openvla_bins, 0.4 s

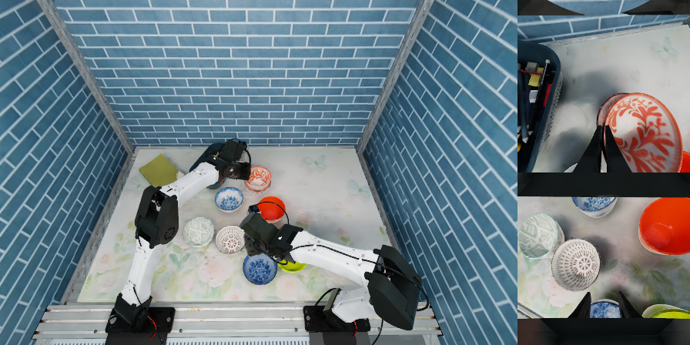R -17 227 819, -32 19 93, 92 -18 35, 39. L -54 -3 1008, 33 6 94, 93 14 -34, 6. Camera 883, 0 -64 -77

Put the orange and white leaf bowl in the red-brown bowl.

128 128 128 128 128 128 109 128 138 140 128 130 128 0
